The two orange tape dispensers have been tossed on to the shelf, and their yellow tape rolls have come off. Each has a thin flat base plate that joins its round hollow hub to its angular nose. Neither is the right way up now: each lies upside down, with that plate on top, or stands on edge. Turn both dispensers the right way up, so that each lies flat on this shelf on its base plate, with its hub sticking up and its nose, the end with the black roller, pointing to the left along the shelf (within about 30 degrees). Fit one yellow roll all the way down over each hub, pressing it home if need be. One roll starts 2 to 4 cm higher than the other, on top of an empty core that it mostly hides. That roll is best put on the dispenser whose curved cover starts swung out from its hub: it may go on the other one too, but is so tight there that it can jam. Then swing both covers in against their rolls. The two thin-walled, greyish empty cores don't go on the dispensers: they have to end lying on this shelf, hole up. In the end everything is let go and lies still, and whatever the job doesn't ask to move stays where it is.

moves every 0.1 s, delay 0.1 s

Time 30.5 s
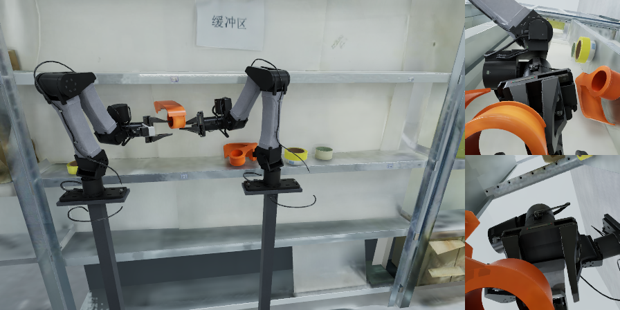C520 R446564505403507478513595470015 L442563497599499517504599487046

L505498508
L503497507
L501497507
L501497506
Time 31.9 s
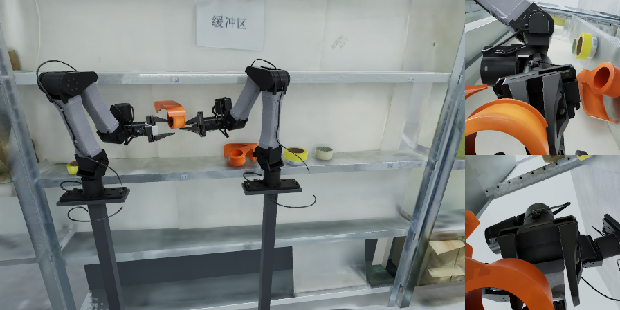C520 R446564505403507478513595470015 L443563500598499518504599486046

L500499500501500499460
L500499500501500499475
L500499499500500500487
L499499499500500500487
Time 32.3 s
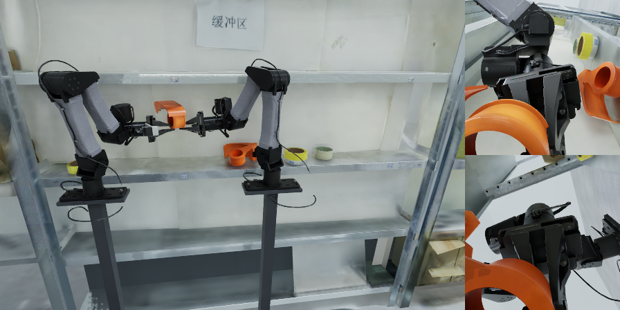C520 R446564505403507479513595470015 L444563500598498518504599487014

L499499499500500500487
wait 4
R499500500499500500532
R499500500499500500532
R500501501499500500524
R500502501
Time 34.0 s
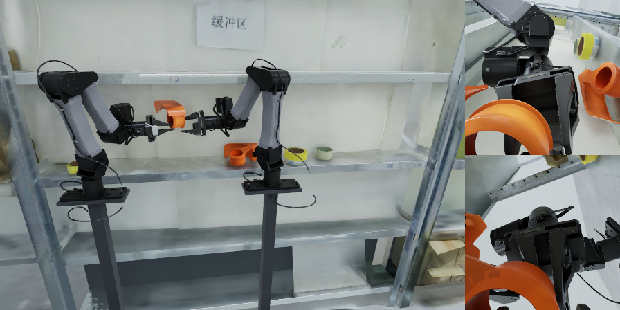C520 R447562507402505481511595471045 L444563500598498518504599488014

R526505495498496498500
R527510493497495497500
R519520490503498493500 L492506501492497502490
R510529488509502489500 L484511503485494504490
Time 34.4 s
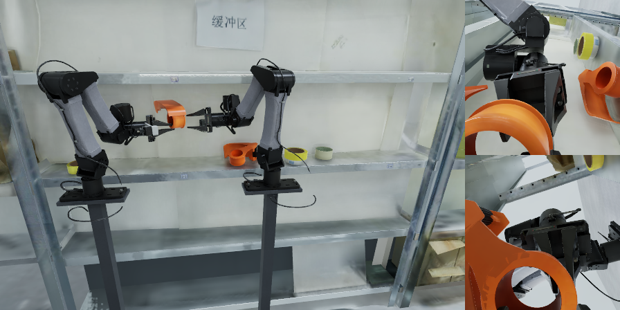C520 R454560510401504484509596473045 L443563500598499518504599487014

R505534485514504485500 L478516503479491505490
R503539487516506481500 L477522503474489505490
R504542489516506478500 L480529502470489505490
R506544491517506476500 L482531503468488505490
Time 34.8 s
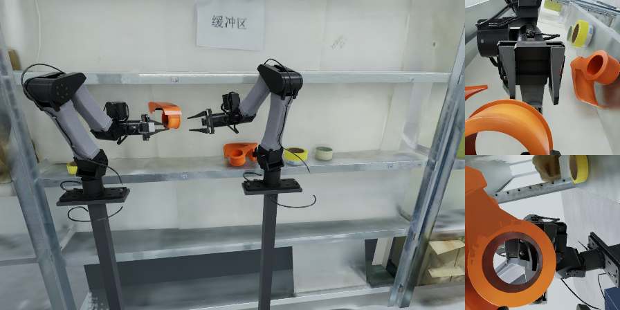C520 R455563508402515489516598487045 L437563501596504527503597475014

R509541493517505475500 L483531505468486505490
R511536494519504476500 L483530506469484505490
R515531496520503476500 L483527507470484505490
R518529498520503476500 L483524508472483505490
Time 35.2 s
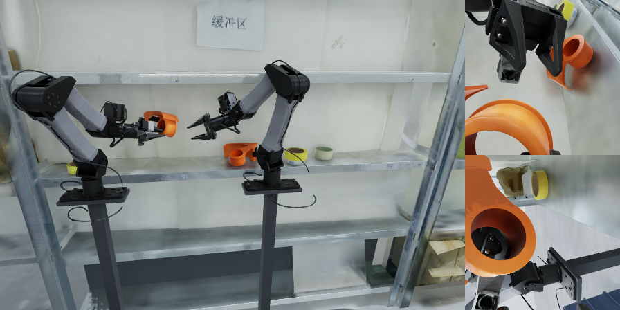C520 R456572506406535499535594503045 L432571502591517537504586450014

R522529499520503475500 L483520508473482505490
R525529500519502475500 L483515509476482505490
R528528501519502474500 L482511508477482505490
R530526501519501474500 L481510507477482505490
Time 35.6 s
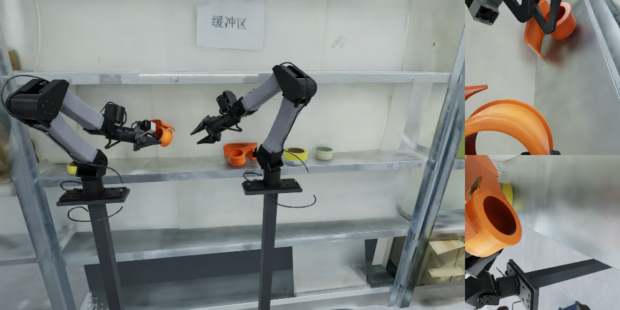C520 R461578506415552511553583518045 L427579503583533545510570430014

R531523500519500474500 L481510505477482505490
R533520499519499473500 L481509503478482505490
R533517498518498473500 L481510500478482505490
R534515497518497473500 L481509499478483505490
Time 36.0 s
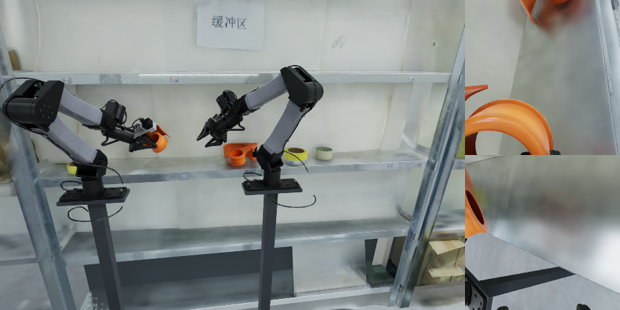C520 R468583507427565523569566531045 L422584503572549549519553418014

R535512498518497473500 L481509498478483505490
R536510497518497472500 L481508497478483505490
R536509499518497472500 L481509497478483505490
R537509502518497472500 L481511497477482505490
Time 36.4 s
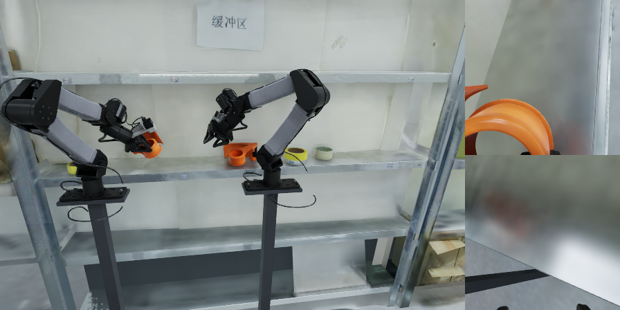C520 R476584506441573535579544543045 L416588501561564547531536412014

R540512506517498471500 L481512499477482505490
R541514508517498470500 L481512501478482505490
R543516510516499469500 L480511504478481505490
R545519511516500469500 L480510507479481506490
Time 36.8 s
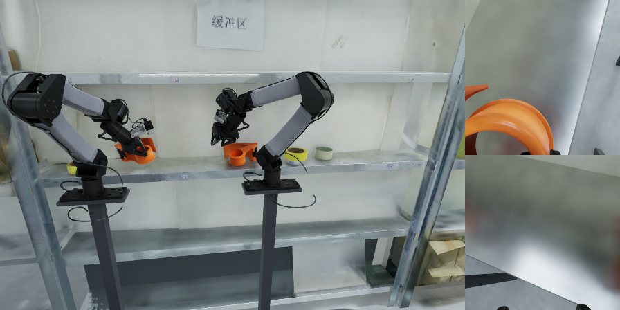C520 R484585509456576548585518549045 L411594500549578540544517412014

R545522510513500470500 L481509510481482505490
R544525507511501471500 L483508511484484505490
R540524505508501473500 L485507510487486504490
R533520503505501478500 L490503508491490502490
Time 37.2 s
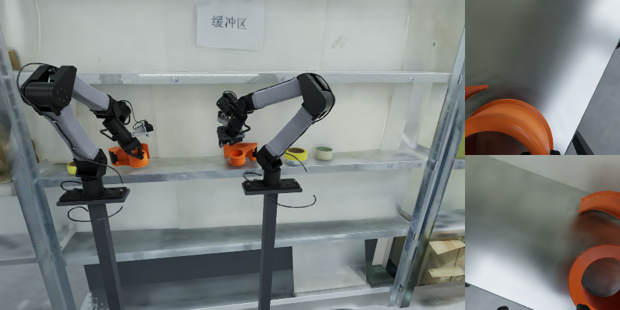C520 R493588513472576559587494548045 L405598502538587532558504419014

R525516500502500484500 L492504507494492502490
R519514497500499487500 L494506506495494501490
R517515495499499489500 L495507506495495501490
R516515495499500490500 L496505507497496501490
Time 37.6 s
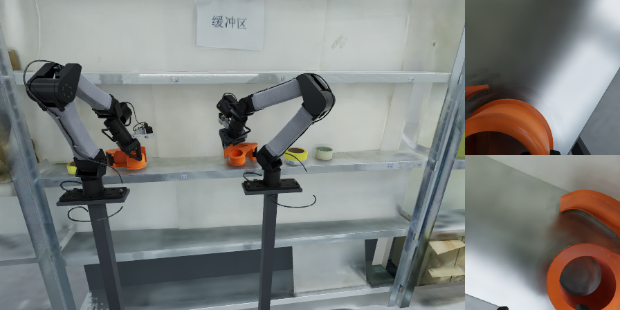C520 R496589514478575563586485548045 L403600502534590528564500423014

R516515495498500490500 L498503508499497500490
R513512495498500492500 L499503508
R508507497499500494500 L499506508
R505504498499500497500 L499508507
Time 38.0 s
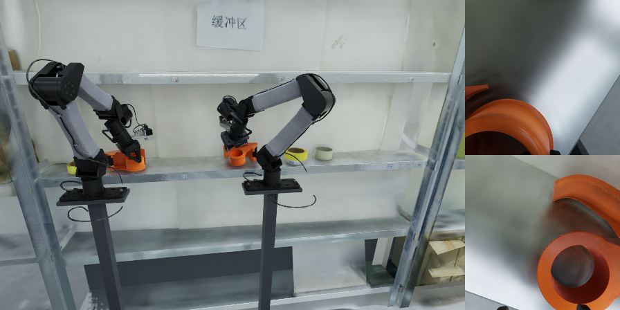C520 R499591514483576562585479548045 L402602502533591526565498424014

R502502499 L499508506
L499507503
L499506502
L499506501
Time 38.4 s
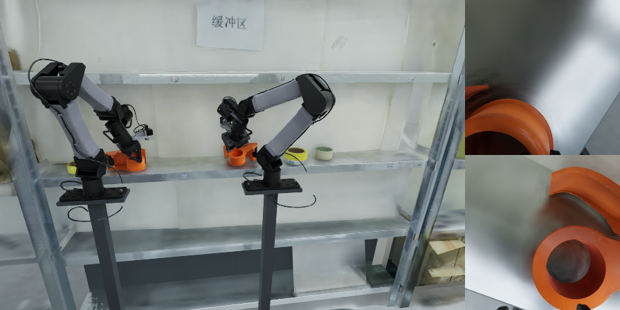C520 R500592513485577562585478548045 L402603504533590528566499425014

L499506501
L499506500
L499505500
L500502500
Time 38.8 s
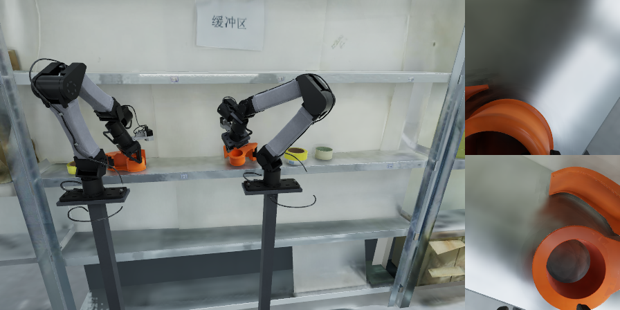C520 R501592513485577562585478548045 L402604504533590528566499425014

hold
hold
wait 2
R498507505 L500502499499500500533
R496514510 L500502499499500500533
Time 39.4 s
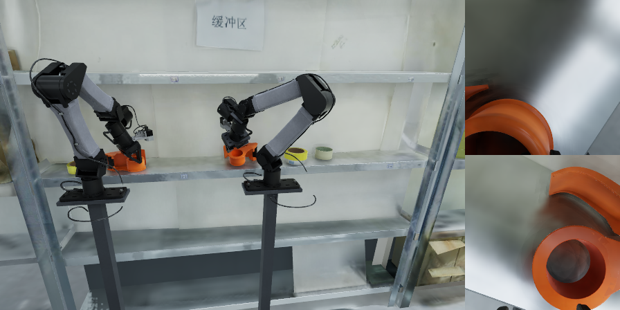C520 R501592513485577562585478548045 L402604504532590528566499425017

R494517512 L500501499499500500524
R489513513501499503500
R487508513502498505500 L500489499
R486505515503498506500 L500479499
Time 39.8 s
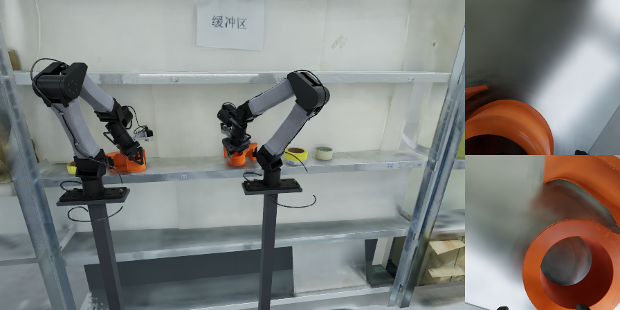C520 R502599516490579560585475547045 L402604504532591527566499425045

R486506514503498506500 L500468498
R487508514502497505500 L501458501
R487507513502497505500 L507458490502500498500
R487507514502497505500 L512465476502500496500
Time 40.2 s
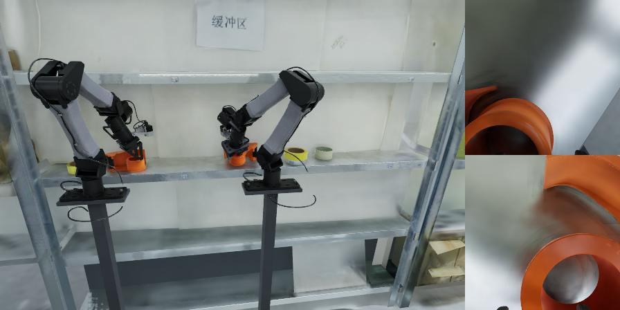C520 R501602519489579561585476546045 L402597505533590528567500425045

R487503511502497505500 L516472464501500494500
R488499508502497504500 L519476459500500492500
R489496505502497504500 L520484454498500490500
R491497503502498504500 L520488450496499488500
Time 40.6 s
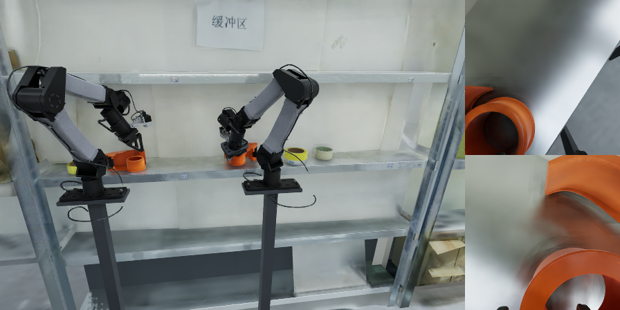C520 R500604521488578561585476546045 L406587499537586536567502426045

R491497503501498504500 L518491454495500489500
R492498502501498503500 L520490455495499485500
R493498502501498503500 L522491455494498482500
R495499501 L521493458494498482500
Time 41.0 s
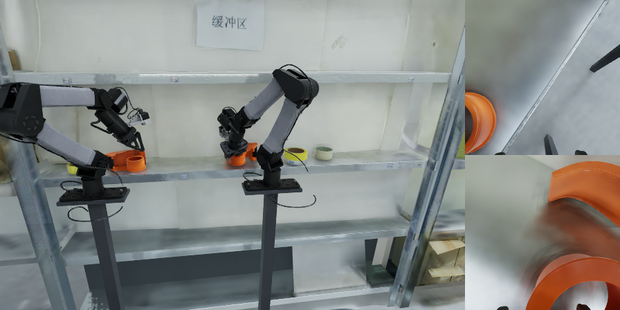C520 R499604522486577562585478547045 L412584487546581537567496426045

R497499501 L525489469492496479500
L528487479489495477500
L534484494487493475500
R501501499 L539475508489491472500
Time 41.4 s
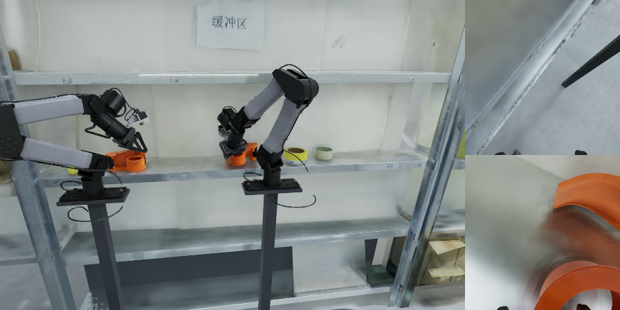C520 R498603522484577562585479548045 L418582478559573534567479429045

L543468520492490471500
L544467526492491472500
L536471522495493477500
L537467522497493476500
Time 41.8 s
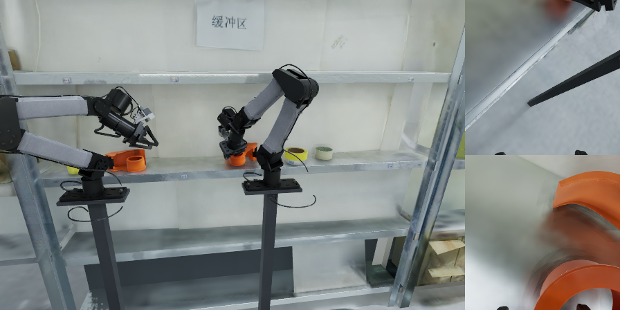C520 R498604522484577562585479548045 L428578482570563534568456441045

L539464521498493474500
L533468516499495478500
L533466518499494477500
L535463521499493475500
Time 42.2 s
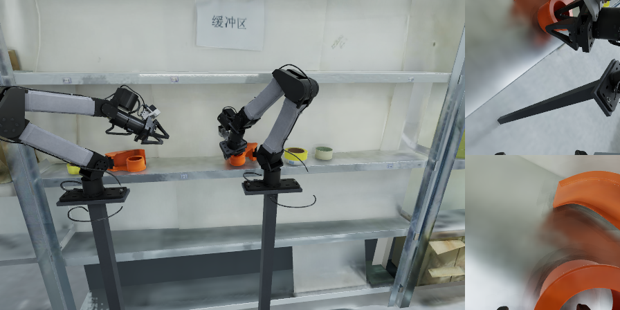C520 R498604522484577562585479548045 L437574488577552536563441450045

L529467517501494479500
L529467521501492478500
L531464525501490476500
L526465522503492479500
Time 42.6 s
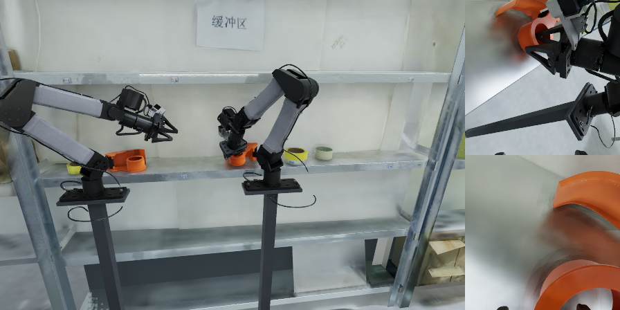C520 R498604522484577562585479548045 L446570492583541537555428458045

L528464525502491477500
L528465527502489476500
L526464523503491478500
L524465520503490478500
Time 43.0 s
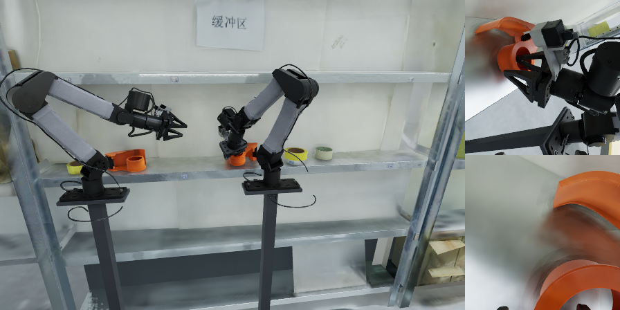C520 R498604522484577562585479548045 L455568498586531542546418466045

L521462519504490477500
L521464517504491478500
L516468515504492481500
L513467511504492482500
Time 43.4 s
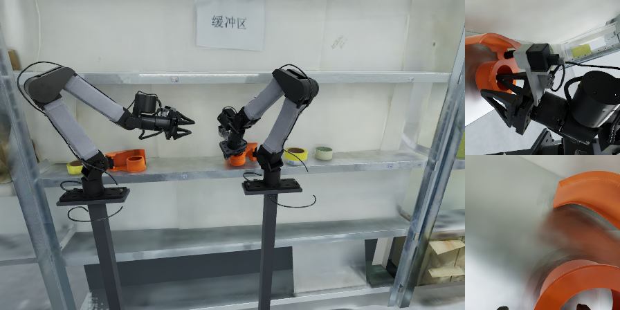C520 R498604522484577562585479548045 L461565503586520547536411472045

L512466509505493483500
L511469507504493484500
L510471507504494486500
L509471506504494486500
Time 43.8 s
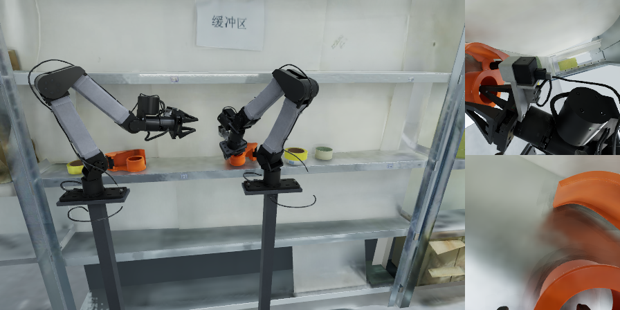C520 R498604522484577562585479548045 L465563505585512552528407475045

L510471506504494486500
L509471506504495487500
L507472505504496489500
L504471504505497490500
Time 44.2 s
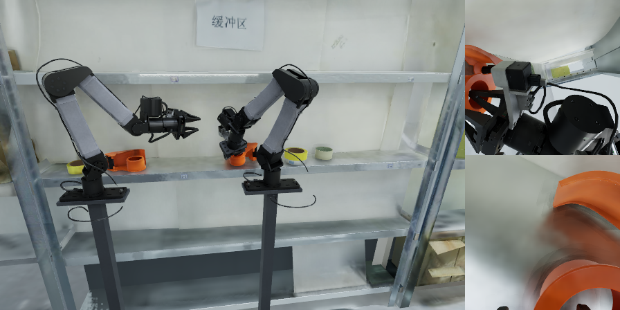C520 R498604522484577562585479548045 L467563506583508555524405478045

L504472503506497491500
L504474502506498493500
L504476502505498494500
L504479502505499495500
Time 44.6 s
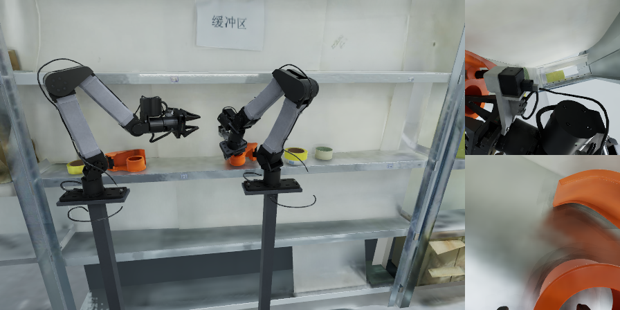C520 R498604522484577562585479548045 L467560506583505556521405477045

L503483502504499496500
L501490501502499497500
L501497500
hold
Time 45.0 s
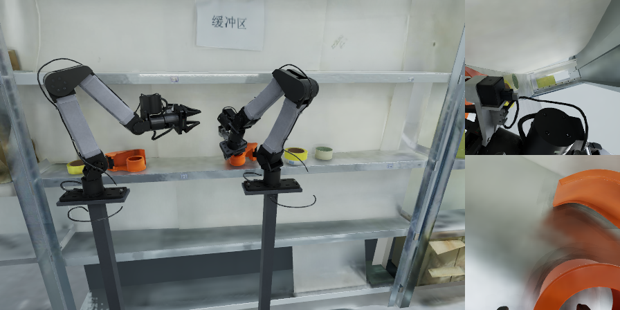C520 R498604522484577562585479548045 L468555507582499557517405474045

hold
hold
hold
R500500500500500500460
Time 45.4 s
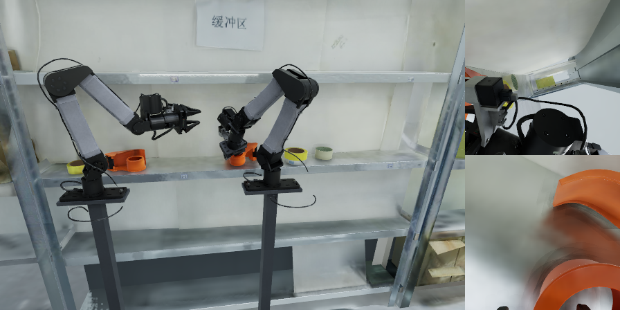C520 R498604522484577562585479548045 L468555507582498557517405474045

R500500500500500500460
R500500500500500500476
R500500500500500500482
R500500500500500500482
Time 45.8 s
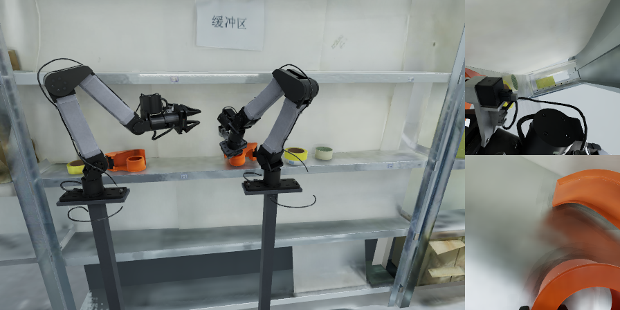C520 R498604522484577562585479548019 L468555507582498557517405474045

R500500500500500500482
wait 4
R499486500
R499472499500500501490
R494461497501500509490
R487452498503500519490
R482453496503500526490
